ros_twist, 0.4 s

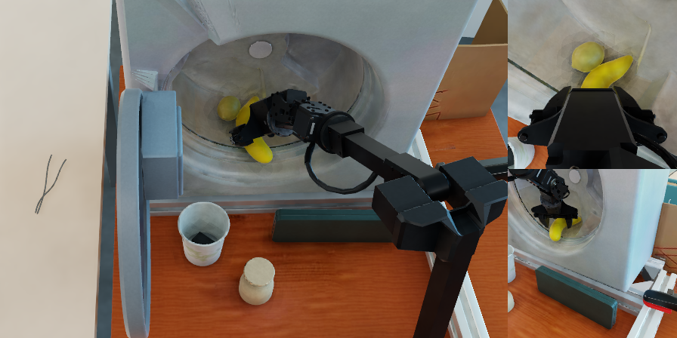R 381 152 119, 50 31 -81, 53 -85 0, 47. Camera -207 247 842, 58 -10 -81, -6 -99 9

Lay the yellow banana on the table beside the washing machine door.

twist: {linear: {x: 0.000, y: -0.010, z: -0.006}, angular: {x: 0.01, y: 0.01, z: -0.05}}
gripper: {position: 0.017}
